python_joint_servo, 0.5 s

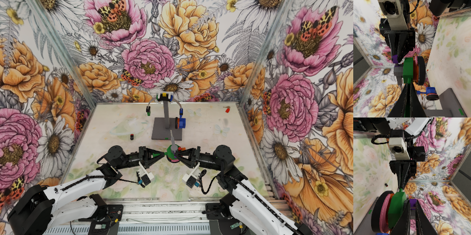R joints 31 41 27 13 -46 -88, 160 -67 282, 23 97 -1, 4 0 100, 11. L joints -40 64 24 41 39 88, 181 8 247, 18 -98 2, -1 -2 -100, 7. Camera -140 -58 887, 64 -1 -77, -1 -100 0
right.servo_j([0.546, 0.720, 0.466, 0.223, -0.799, -1.539])
right.gripper.move(0.011)
left.servo_j([-0.701, 1.112, 0.419, 0.709, 0.681, 1.541])
left.gripper.move(0.007)

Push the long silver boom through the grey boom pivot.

right.servo_j([0.546, 0.718, 0.453, 0.248, -0.763, -1.560])
right.gripper.move(0.000)
left.servo_j([-0.704, 1.123, 0.421, 0.696, 0.721, 1.540])
left.gripper.move(0.000)
